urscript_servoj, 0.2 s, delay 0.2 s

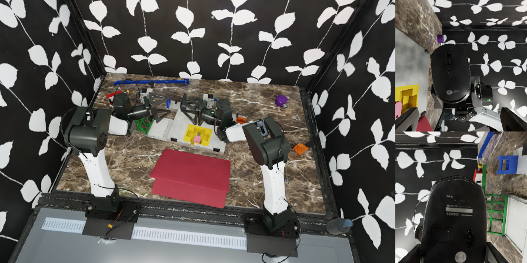R joints 31 123 66 54 -38 90, 425 68 157, 36 93 -5, -7 -3 -100, 61. L joints 0 111 47 62 66 -88, 417 148 171, 41 -91 -1, 1 -1 100, 84. Camera -175 -28 909, 54 4 -84, 9 -100 2
servoj([0.5386, 2.1553, 1.1574, 0.9353, -0.6680, 1.5728]) # right
rq_move(92) # right
servoj([-0.0061, 1.9438, 0.8161, 1.0872, 1.1483, -1.5289]) # left
rq_move(31) # left

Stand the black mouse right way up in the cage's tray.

servoj([0.5380, 2.1611, 1.1492, 1.0083, -0.6801, 1.5864]) # right
rq_move(105) # right
servoj([-0.0162, 1.9701, 0.8363, 1.0952, 1.1425, -1.5422]) # left
